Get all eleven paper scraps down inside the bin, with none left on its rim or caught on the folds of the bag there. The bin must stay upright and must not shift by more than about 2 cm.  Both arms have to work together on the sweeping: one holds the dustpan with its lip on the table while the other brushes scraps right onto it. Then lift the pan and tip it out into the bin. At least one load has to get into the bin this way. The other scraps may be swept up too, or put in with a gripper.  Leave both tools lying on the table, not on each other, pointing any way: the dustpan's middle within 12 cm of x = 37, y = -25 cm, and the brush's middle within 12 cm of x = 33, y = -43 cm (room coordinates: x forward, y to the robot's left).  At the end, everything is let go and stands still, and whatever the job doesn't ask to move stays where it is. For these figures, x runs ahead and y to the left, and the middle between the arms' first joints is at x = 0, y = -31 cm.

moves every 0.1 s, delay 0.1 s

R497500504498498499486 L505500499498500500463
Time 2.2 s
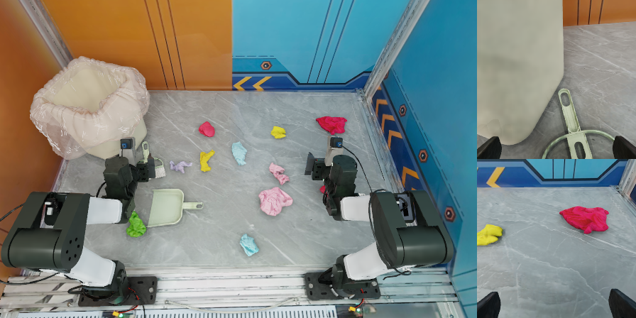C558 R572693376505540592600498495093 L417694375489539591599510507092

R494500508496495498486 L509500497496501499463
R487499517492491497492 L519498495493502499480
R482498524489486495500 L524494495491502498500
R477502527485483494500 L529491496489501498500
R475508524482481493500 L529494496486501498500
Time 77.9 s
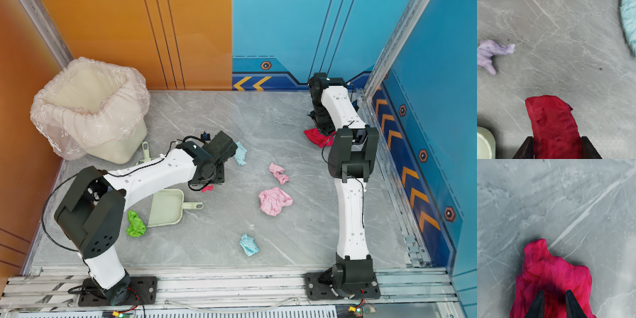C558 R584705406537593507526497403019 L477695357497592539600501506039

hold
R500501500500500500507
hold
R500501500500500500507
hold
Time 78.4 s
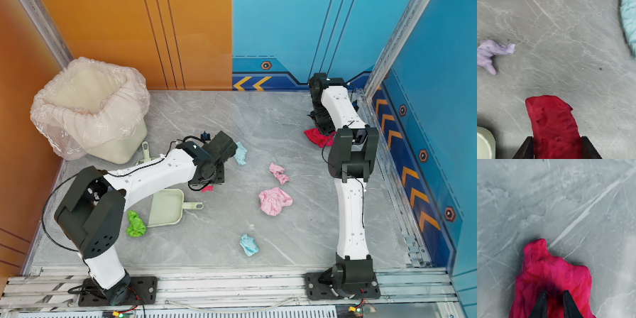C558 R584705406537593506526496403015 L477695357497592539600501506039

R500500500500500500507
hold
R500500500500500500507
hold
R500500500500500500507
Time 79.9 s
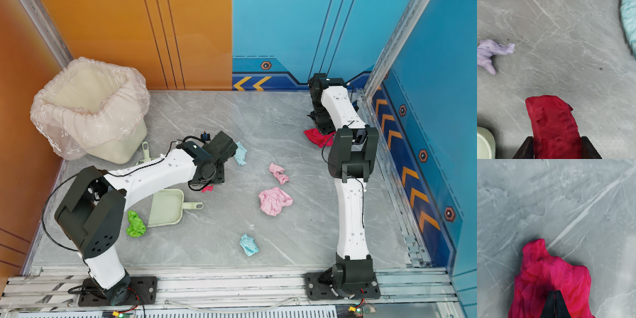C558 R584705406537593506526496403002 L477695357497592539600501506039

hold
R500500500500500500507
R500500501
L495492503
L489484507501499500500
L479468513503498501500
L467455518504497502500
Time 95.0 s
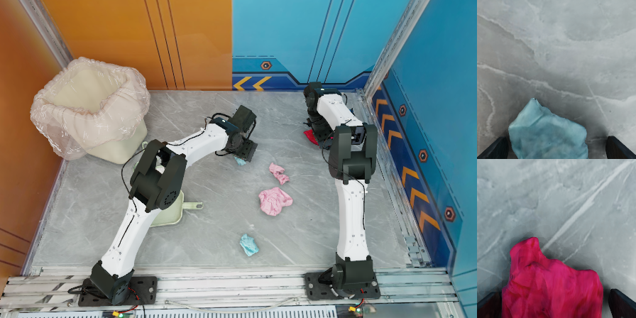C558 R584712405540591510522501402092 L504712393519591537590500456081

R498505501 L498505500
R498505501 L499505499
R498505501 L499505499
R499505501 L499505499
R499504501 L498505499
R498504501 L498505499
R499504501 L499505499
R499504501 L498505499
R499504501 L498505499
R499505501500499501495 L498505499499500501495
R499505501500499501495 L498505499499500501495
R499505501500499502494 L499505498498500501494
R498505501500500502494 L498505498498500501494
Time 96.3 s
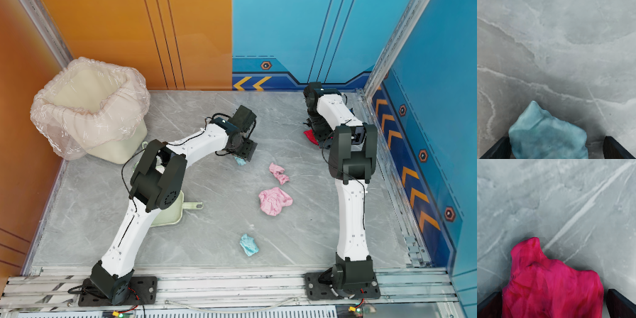C558 R584712405540591510523501403088 L504712393519590538590500456077

R498505501500500502494 L498505497498500501494
R498505501500500502494 L498505497498500501494
R499505501500500502494 L498505497498500501494
R499505500500501502494 L498505496498500501494
R499505500500501502494 L498505496497500501494
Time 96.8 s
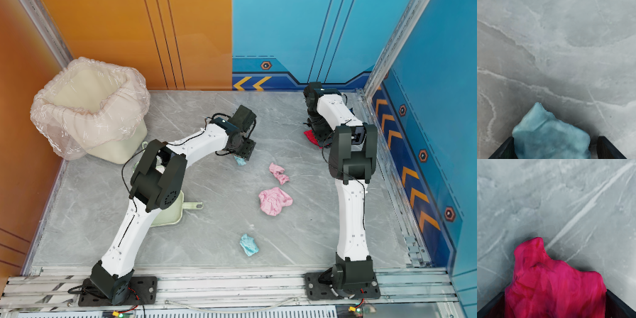C558 R584712406540591510523501403078 L504712394519590539590500456066

R498505500500501502494 L498505496497500501494
R499505500500500501494 L498505496498500501494
R499505500500500501494 L498505495498500501494
R499505500500500501495 L499505495498500501494
R499505501500501501495 L499505494497500501494
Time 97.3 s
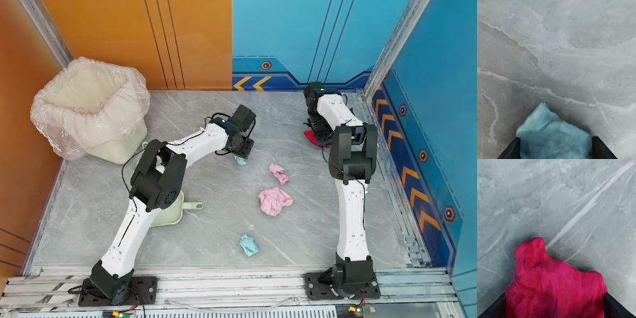C558 R584712405540591510524501403071 L504712394519590539590500456055

R499505501500501501507 L499505494497500501494
R499505501 L499505494497501501494
R499505501 L499505494498501501494
R499505501 L499505494498501501495
R499505501 L499505494497501501507
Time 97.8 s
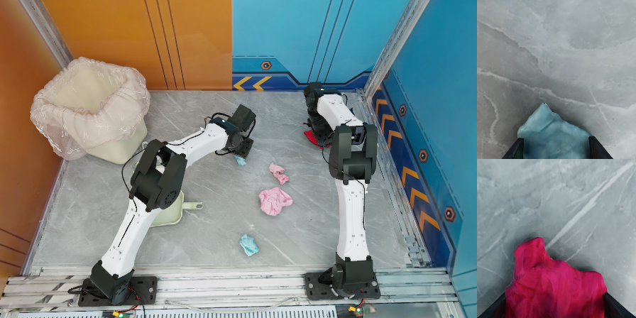C558 R584712405540591510524501403071 L504712394519590539590500456051

R499498501 L499494494
R499491500 L499483494
R498478500 L493461495498499501500
R498465500 L488440496500498501500
R493459498500499500500 L481430502503495500500
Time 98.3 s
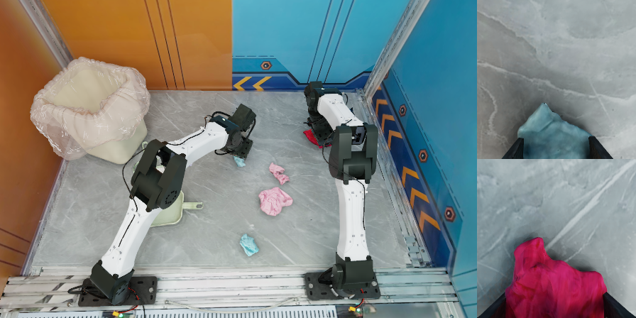C558 R583712406538592511523502403071 L502712391517593534590500456051

R495465494 L486431510508495498500
R491469489498499497500 L483423515511494496500
R494471491499499497500 L490424518514495494500
R495471495500499497500 L497424519515496493500
R498471498502500497500 L503429520516497492500
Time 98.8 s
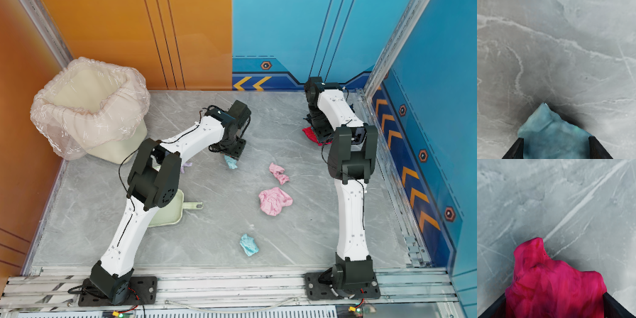C558 R581708405536593509525499403071 L495709388510596525591502458051

R495465498503500496500 L496423520517495493500
R495468497502500496500 L495426520516495493500
R496468497503500496500 L497427520517495493500
R499470498503500496500 L499431520517496493500
R500471497503500496500 L499432520517496494500
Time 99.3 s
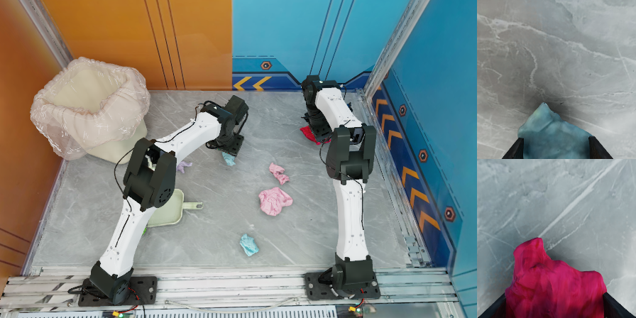C558 R578706405536593509526499403071 L493705388510596526591502459051

R493468495503499496500 L489424520517494494500
R494468495503499496500 L490424520517494494500
R495468495503499496500 L492425521518494494500
R499467496503500496500 L497431520518495494500
R494463494503500496500 L490426519518494494500
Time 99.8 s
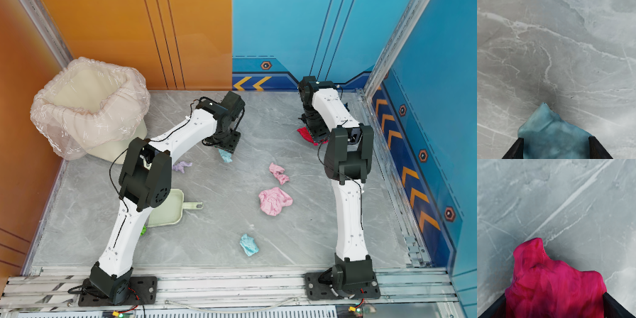C558 R576707405536593509527498404071 L491701389509596527592503461051

R495463495504500496500 L491428519517494494500
R496463496504500496500 L492429518517494494500
R491460496505499496500 L485423519518493495500
R495460496505499496500 L488427518517494495500
R497461496505500496500 L491429518517494495500
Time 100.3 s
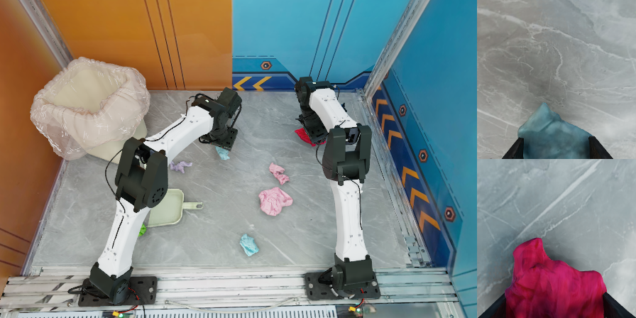C558 R573706404536593508529497404070 L487698389507596528593504464051

R498462496504500496500 L493429518518495494500
R492463493504499496500 L485423518519493495500
R493464494504499496500 L486425517518493495500
R494465495504499496500 L487428517518494495500
R491463495504499496500 L481424517518492495500
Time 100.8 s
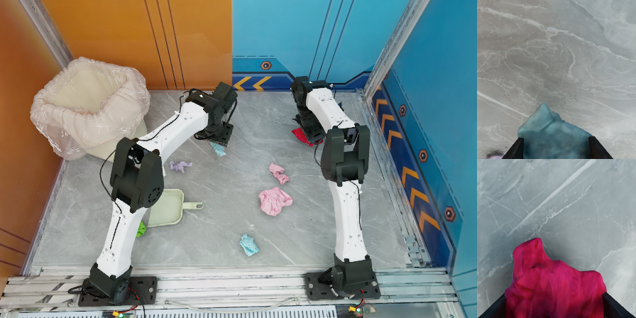C558 R570705403535593509531497405070 L484693391506595530594505467051

R495464494504500496500 L486429516518493495500
R498464495504500496500 L488430515518494495500
R492463494505499497500 L482423516519493496500
R495463495505499496500 L485426515518494496500
R496463495505500496500 L488430514518494495500
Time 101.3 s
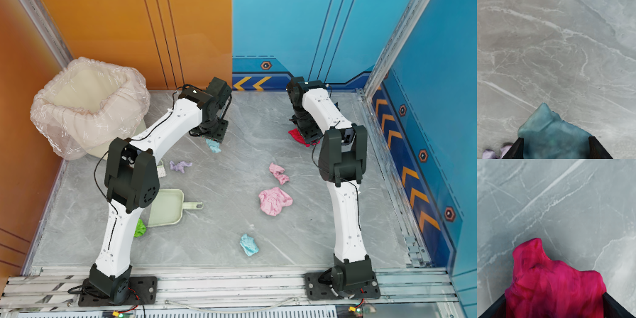C558 R567705402535593509532497405070 L479689391504595532595506470051

R497464497505500497500 L489432514518495495500
R492465494505499497500 L481426513519493496500
R494465494505499496500 L482429513518493496500
R495465495505499496500 L484431513518494496500
R490464496505499497500 L479426513519492496500
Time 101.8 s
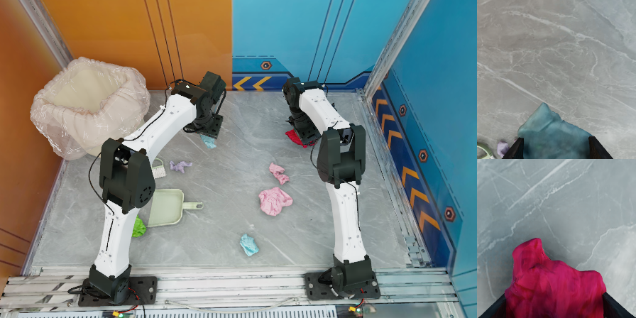C558 R564704400535593509534496406070 L475684392503594533596507473051

R495465497505500497500 L484429512519494496500
R497465497505500497500 L487430512519494496500
R492465495505499497500 L479423513520493496500
R494464495505499497500 L482427512519493496500
R495465496505499497500 L484430512518494496500
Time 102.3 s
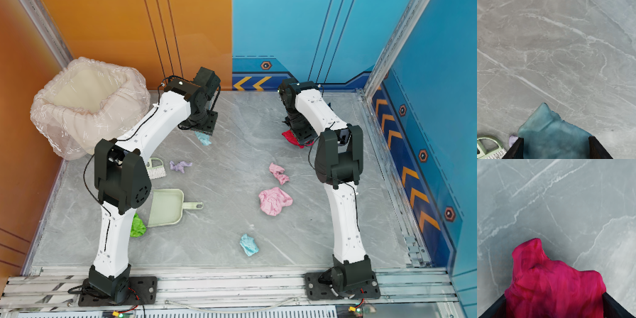C558 R561704400535593510535497407070 L471680393501594535597508476051

R497465496505500497500 L487432511518494497500
R492466493504499497500 L480427510519493497500
R494466493504499497500 L481430509519493497500
R487466491504498497500 L471424509520491497500
R491466492504499497500 L476426509520492497500
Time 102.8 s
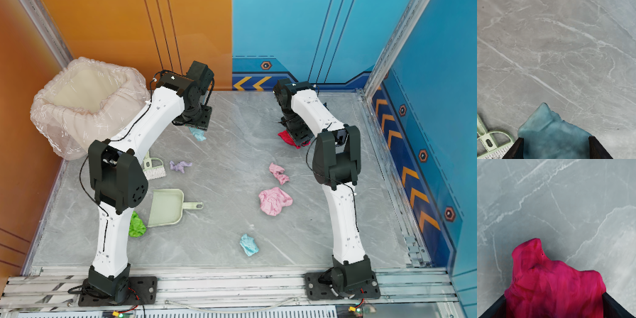C558 R557703399535593511538497407070 L467676394499593536598509480051

R496466493504500497500 L482431508519494497500
R493466492504499497500 L477426508520493498500
R496466493504500497500 L481431508519494498500
R495466493505499497500 L480430508519494498500
R489466491505498497500 L472425507520492498500
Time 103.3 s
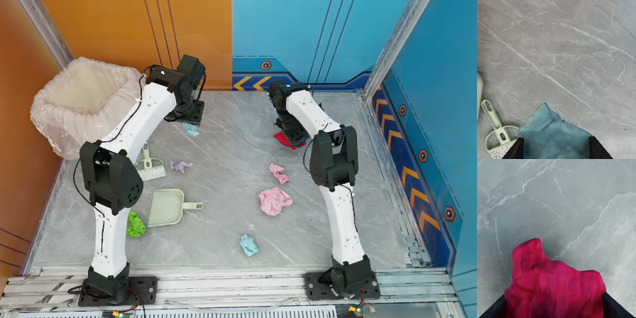C558 R553703398534593511539497408070 L461671395497592539598510484051

R493467493505499497500 L476428506520493498500
R495466496505500497500 L481431505519494498500
R492467495505499497507 L475426505520493498500
R495467496505499497500 L480430505519494498500
R488467494505498497500 L469425505520492499500
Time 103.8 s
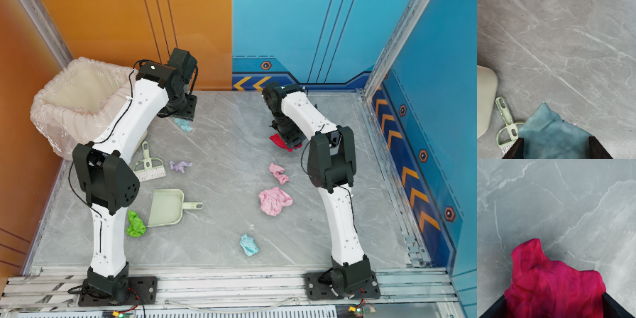C558 R550702396534593512541496409069 L457667395495591540599511488051

R491467495505499497500 L473429504520493499500
R494467495505499497500 L477432502519494499500
R491467494505499497500 L472428502520493499500
R494467495505499497500 L477431502520494499500
R488467492505498497500 L467425503521492500500
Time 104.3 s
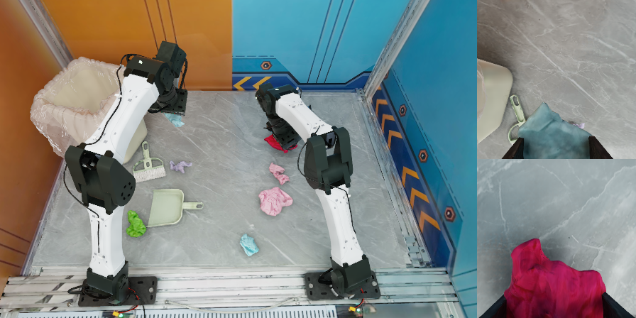C558 R545702395534593513544496410069 L450662397492590542599511494051

R491467493505498497500 L473430501520493500500
R488467492505498497500 L467426501521492500500
R494467493505499497500 L474432499519494501500
R490467491505498497500 L466429500520493501500
R494467493505499497500 L473432500520494501500
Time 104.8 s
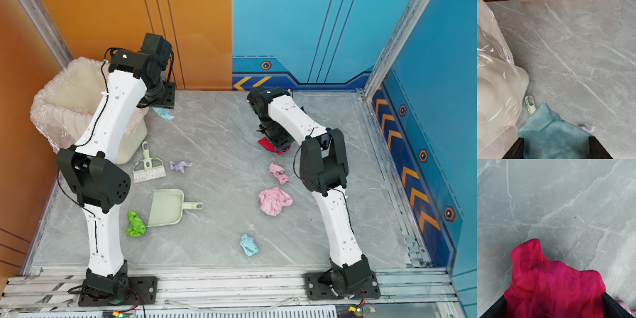C558 R539702393533593514547497412069 L442656398489589545599512501051

R489467491505498497500 L465431500520493502500
R485467490505497497500 L459429499520492502500
R489467491505498497500 L466430499520493502500
R486467490505497497500 L461433499520492503500
R485467490505497498500 L458438499519491503500
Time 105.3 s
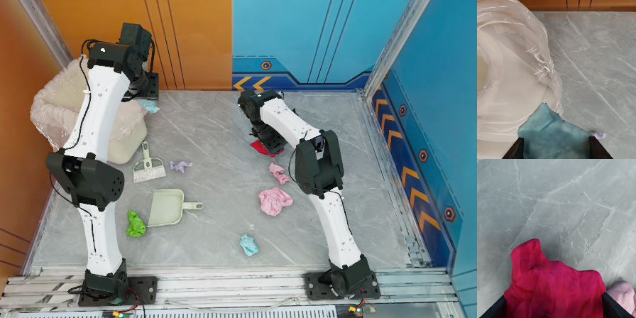C558 R532702391533593516551497414069 L431650399486586548599512508051

R483468489505497498500 L453438500519491503500
R488468492505498498500 L461438500519492503500
R486468491506498498500 L461441501519492504500
R484469491506498498500 L460448502518492504500
R481469490506497498500 L454452503517491505500
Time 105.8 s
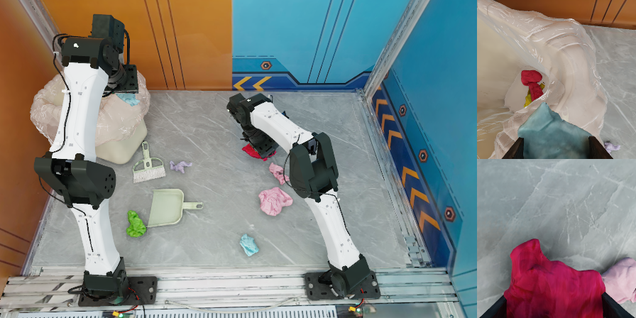C558 R525702387532593517555497416069 L418644400481584551598512518051

R477470489506496498500 L447453506517489505500
R477472490506495498500 L446455509518489505500
R479474490505496498500 L450458511518489506500
R480478490505496497500 L454470512515489506500
R479480490505496497500 L457477516514489506500
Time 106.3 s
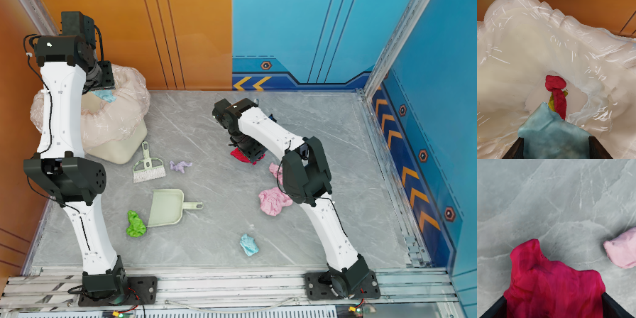C558 R514701383529593521561499420069 L400643401473582550595512530051

R480485489504496497500 L460480518513488507500
R479492489503496496500 L470487517512489507500
R481496490503497496500 L480488514512489506500
R484496492503497496500 L488486510512491505500
R488497493503498496500 L492474507514492505500
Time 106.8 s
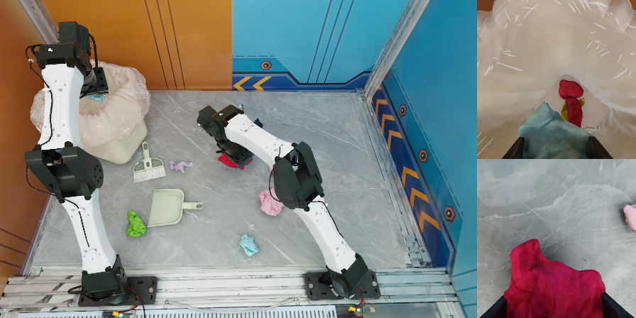C558 R503703379527593524566501425069 L390655406467584544591515538051

R491496497504498497500 L493467505515494505500
R492496499505499497500 L494460503515495505500
R494495500505499498500 L494455501516496505500
R496495499504499497500 L494452499516497505500
R499496500504500497500 L495452499515497505540
